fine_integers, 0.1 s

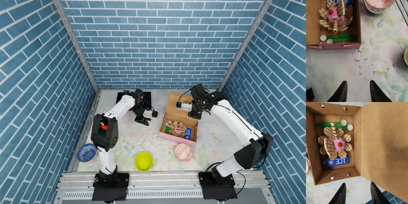R 319 -169 235, 34 9 -94, 91 -28 30, 39. L 307 93 155, -18 -50 -85, -95 32 0, 37. Camera -135 77 889, 64 -2 -77, -1 -100 1
31945,-16919,23479,23535,18017,5018,3859,30689,9290,15504,15409,-21558,4386,3684

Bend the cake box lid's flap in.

33331,-18469,26989,24156,19621,6343,4631,30134,8131,15525,15497,-21569,4531,3674
